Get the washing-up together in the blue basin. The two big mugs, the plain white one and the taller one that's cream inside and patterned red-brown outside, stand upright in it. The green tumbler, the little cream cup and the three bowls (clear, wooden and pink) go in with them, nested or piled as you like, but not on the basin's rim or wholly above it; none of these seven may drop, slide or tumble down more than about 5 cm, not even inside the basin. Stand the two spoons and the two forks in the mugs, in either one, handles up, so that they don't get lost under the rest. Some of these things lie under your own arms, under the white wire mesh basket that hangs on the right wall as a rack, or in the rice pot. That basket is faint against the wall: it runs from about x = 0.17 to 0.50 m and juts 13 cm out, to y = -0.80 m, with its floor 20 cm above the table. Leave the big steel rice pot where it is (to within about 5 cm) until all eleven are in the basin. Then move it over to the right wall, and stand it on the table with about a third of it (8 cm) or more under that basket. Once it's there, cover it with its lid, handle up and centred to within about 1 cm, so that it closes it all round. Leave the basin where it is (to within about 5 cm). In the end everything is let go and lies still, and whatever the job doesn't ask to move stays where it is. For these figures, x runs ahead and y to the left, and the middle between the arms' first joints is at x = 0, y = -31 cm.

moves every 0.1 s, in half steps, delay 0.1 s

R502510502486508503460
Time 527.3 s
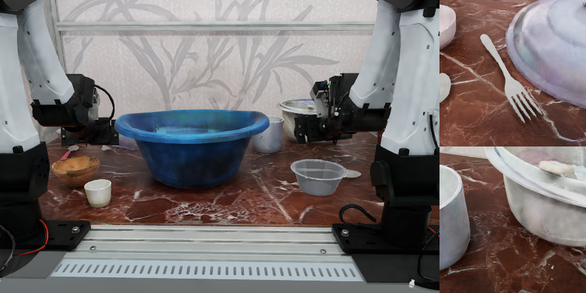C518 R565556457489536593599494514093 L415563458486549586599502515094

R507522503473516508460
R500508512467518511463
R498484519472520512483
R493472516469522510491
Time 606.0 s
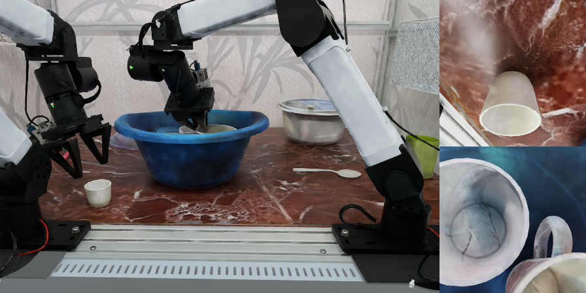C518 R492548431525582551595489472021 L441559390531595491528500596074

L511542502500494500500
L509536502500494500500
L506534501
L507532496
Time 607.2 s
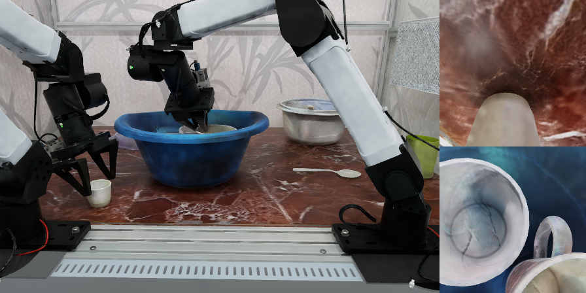C518 R492548431525582551595489472021 L443568390531595492527499596074

L500514492
L500514492
L499512494
L500508498
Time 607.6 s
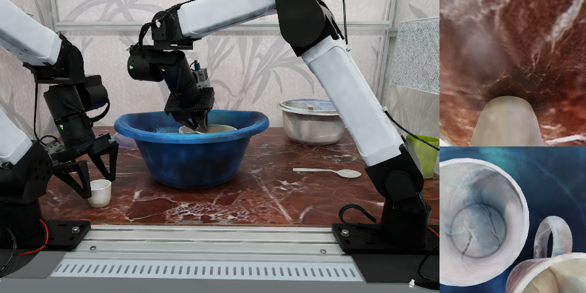C518 R492548431525582551595489472021 L443569389531595491526501596074

hold
hold
hold
hold
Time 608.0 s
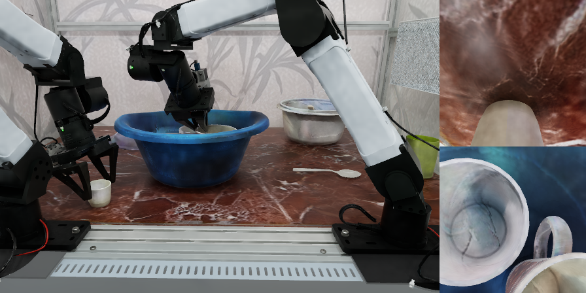C518 R492548431525582551595489472021 L443569389531595491526500597074

hold
L493476495498504500500
L484454493496504501500
L482434500
L482424510502502500500
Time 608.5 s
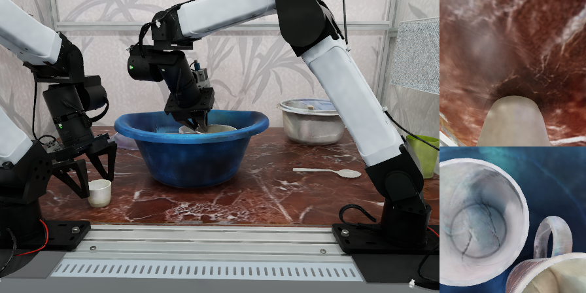C518 R492548431525582551595489472021 L442565390530595490525502597074

L486446503
L491470494
L494486489
L496488493
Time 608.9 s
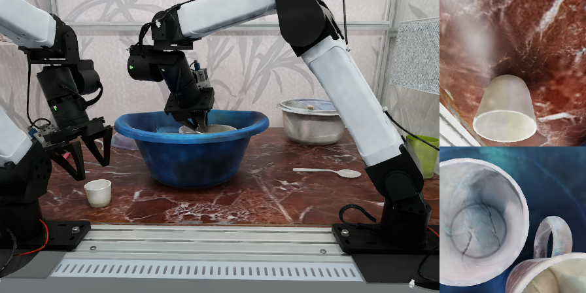C518 R492548431525582551595489472021 L441560390530595490525502597074

L498488498
L498488500
L498488502
L499492504
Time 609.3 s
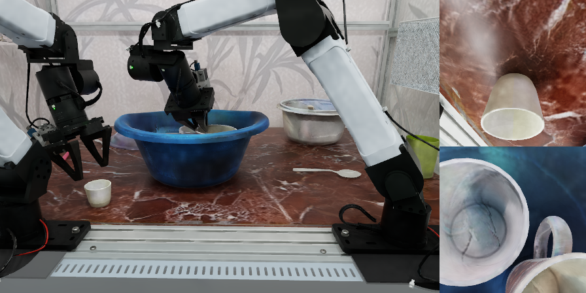C518 R492548431525582551595489472021 L441559390530595489526502596074

L498496502
hold
hold
hold
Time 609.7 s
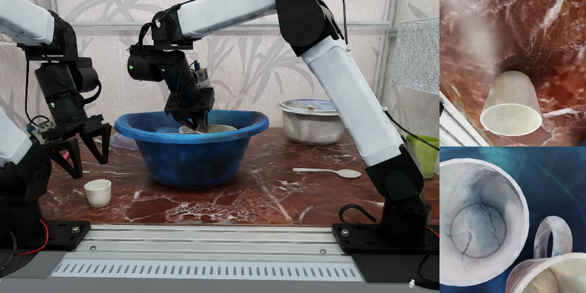C518 R492548431525582551595489472021 L440559390530595490527501596074

L507518503502498500500
L511532504
L513542503
L511540502502496500500
L511536502
L508534500
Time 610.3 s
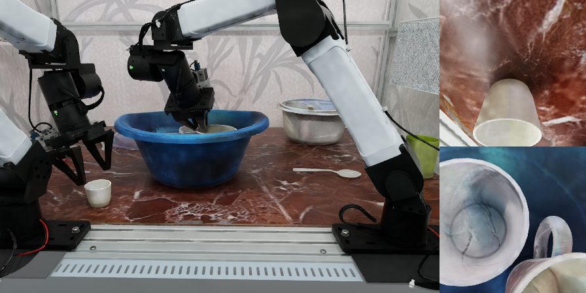C518 R492548431525582551595489472021 L442563390531595491527500596074

L508532498498498500500
L507530496
L507530496
L507530493
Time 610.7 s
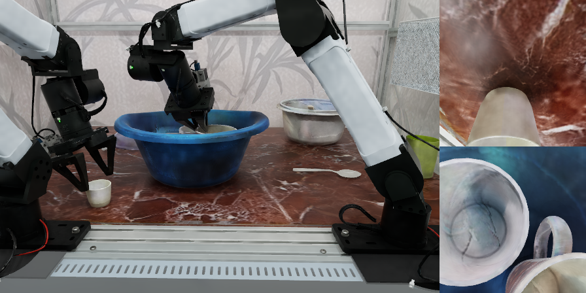C518 R492548431525582551595489472021 L443566390531595492528500596074

L505526493
L505522495
L503518495
L503516493
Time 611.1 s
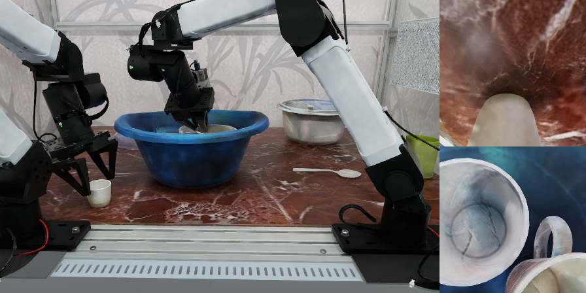C518 R492548431525582551595489472021 L443568390531595492527499596074

L501514494
L500514492
L500514492
L501512494
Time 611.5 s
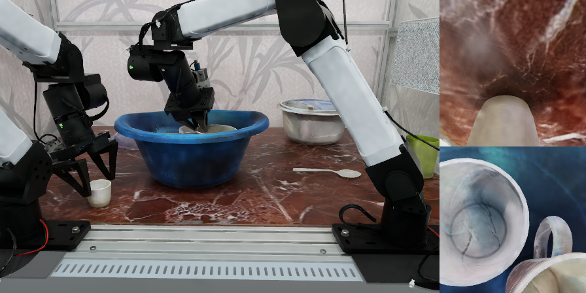C518 R492548431525582551595489472021 L443569390531595491527500596074

L502506498
hold
hold
hold
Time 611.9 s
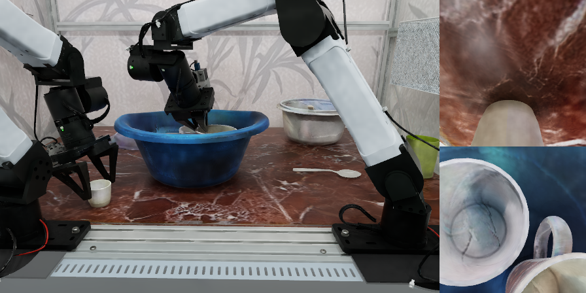C518 R492548431525582552595489472021 L443569389531595491526501597074

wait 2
L491478496498502500500
L484454493496504501500
L482434500498504500500
L482424512504502499500
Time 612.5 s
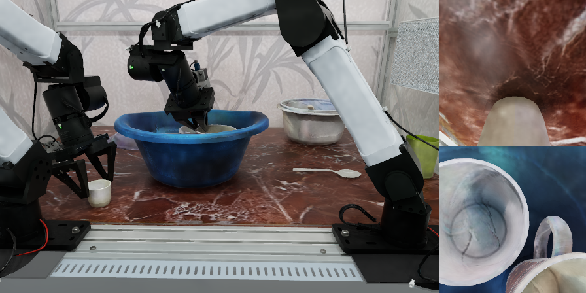C518 R492548431525582552595489472021 L442565390530595490526502597074

L487446505
L491470494
L494486489496506499500
L495488495
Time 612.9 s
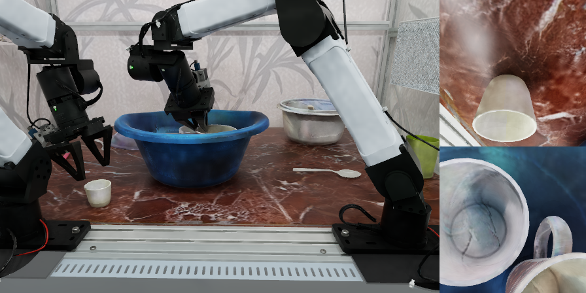C518 R492548431525582552595489472021 L441560390531595490526502597074

L498488498
L498488500
L500490502
L500494502
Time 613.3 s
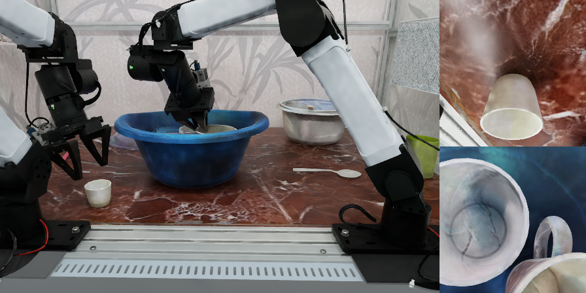C518 R492548431525582552595489472021 L440559390530595490527502596074

hold
hold
hold
hold
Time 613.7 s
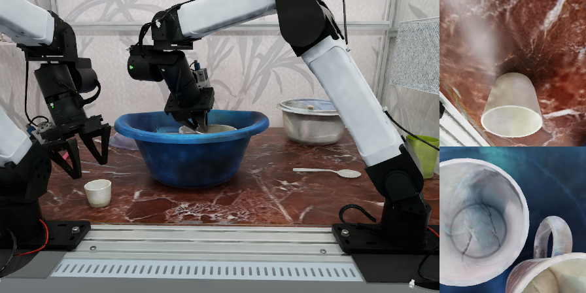C518 R492548431525582552595489472021 L440559390531595490528502596074

L507516503502498500500
L511530504504496499500
L515540505
L513540503
L511534504
L509532502
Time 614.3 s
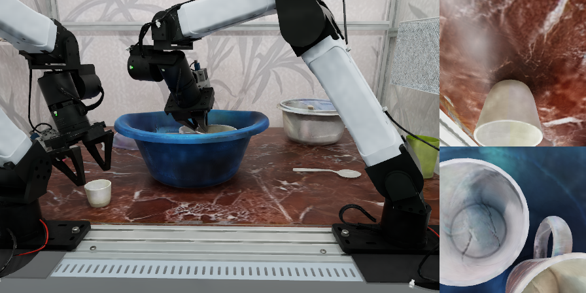C518 R492548431525582552595489472021 L442563390531595491527500596074

L509532496
L509530496498498500500
L507528496
L507528494
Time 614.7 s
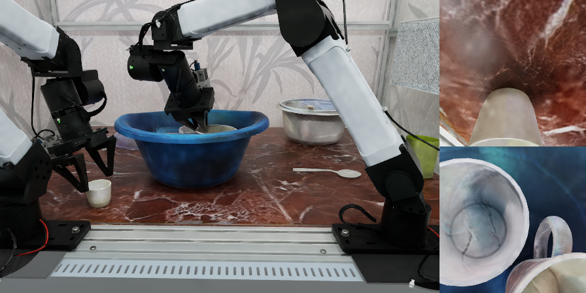C518 R492548431525582552595489472021 L443566390531595491527500596074

L505526493
L505520495
L504514497
L504512497
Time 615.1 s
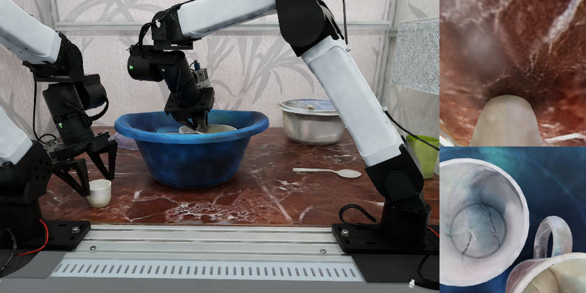C518 R492548431525582552595489472021 L443568390531595492527500596074

L503512493
L503512493
L501510494
L500506498
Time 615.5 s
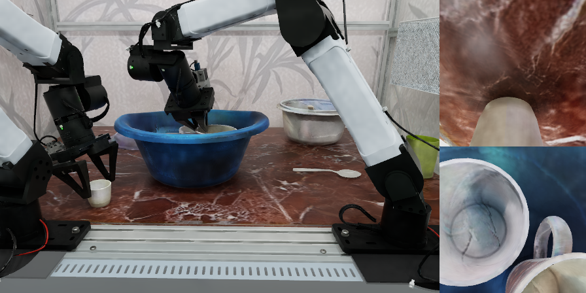C518 R492548431525582552595489472021 L443569389531595491527501596074

hold
hold
hold
hold
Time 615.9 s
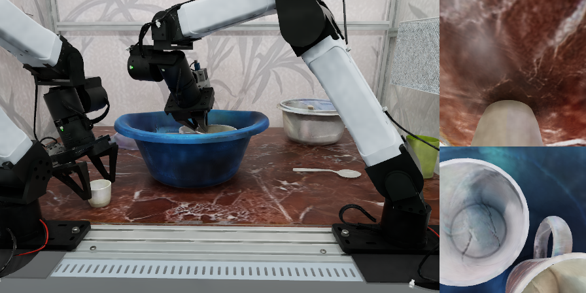C518 R492548431525582552595489472021 L443569389531595491526500597074

L493478495496502501500
L484454493496504501500
L482434500
L480424510502502500500
L486446503
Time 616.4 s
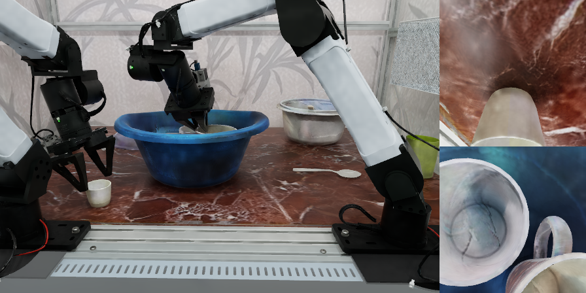C518 R492548431525582552595489472021 L441562391531595491525501597074

L491470494
L495486487
L496488493
L498488498
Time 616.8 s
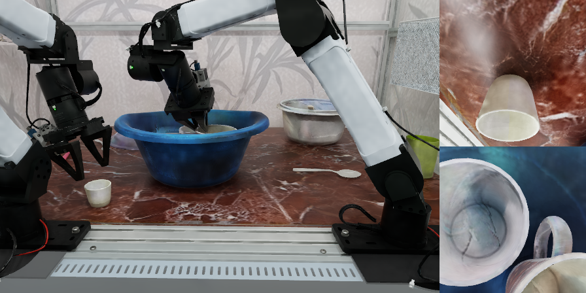C518 R492548431525582552595489472021 L441560390531595490525503597074

L498488500
L498488502
L499492504
L498496502
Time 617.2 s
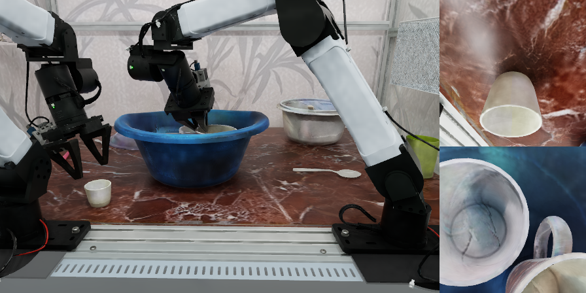C518 R492548431525582552595489472021 L440559390531595490527502596074

hold
hold
L505518503
L509532504502498500500
L513542505
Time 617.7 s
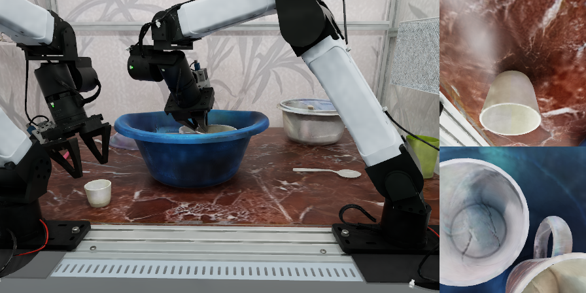C518 R492548431525582552595489472021 L441559390531595491527501596074

L513542502502496500500
L511538502
L508534500
L508530498500496500500
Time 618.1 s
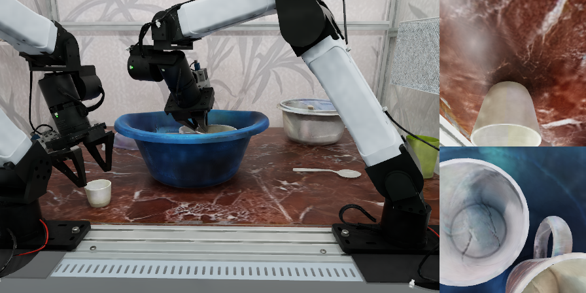C518 R492548431525582552595489472021 L442564390531595491527500596074

L510528498
L507528496498498500500
L507530494
L505528495
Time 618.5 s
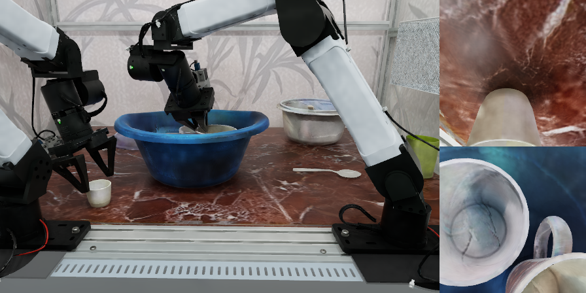C518 R492548431525582552595489472021 L443567390531595492527499596074

L505522495
L503518495
L503514495
L503514493
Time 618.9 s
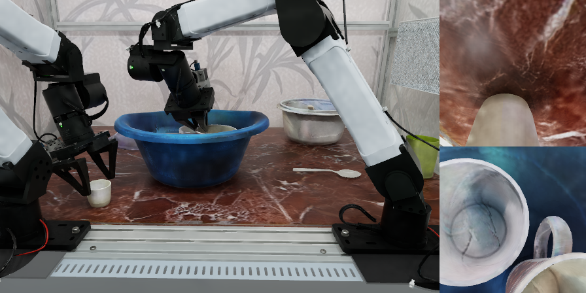C518 R492548431525582552595489472021 L443568390531595492527499596074

L501514494
L501514494
L501512494
L502506498
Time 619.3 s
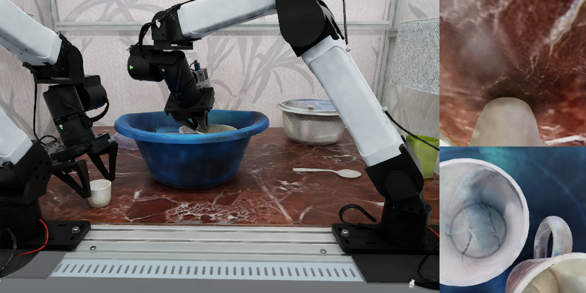C518 R492548431525582552595489472021 L443569389531595491526501596074

hold
hold
hold
hold
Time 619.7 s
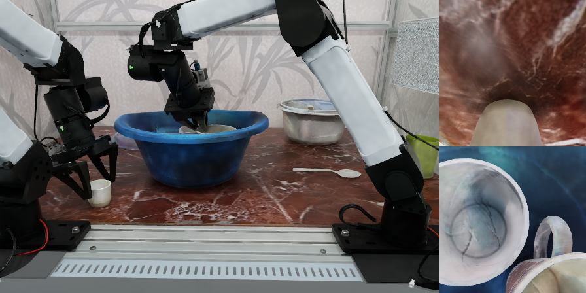C518 R492548431525582552595489472021 L443569390531595491526500597074

hold
L493478495498502500500
L484454493496504501500
L482436500
L480424510502502500500
L486446503
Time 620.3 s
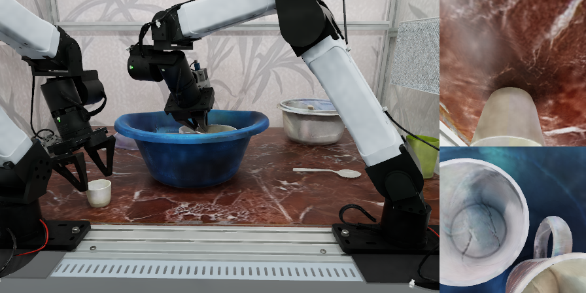C518 R492548431525582552595489472021 L442562391531595491525501597074

L490470492
L494486489
L494488493
L496488499
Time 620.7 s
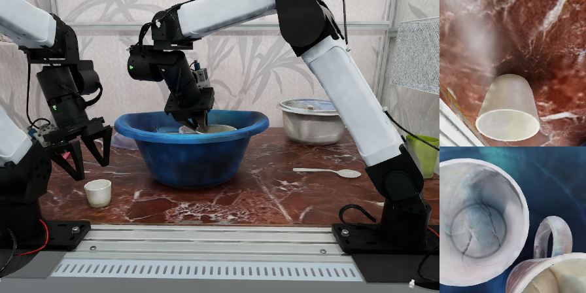C518 R492548431525582552595489472021 L441560390531595489526503597074

L496488501
L498490502
L499492504
L498496502
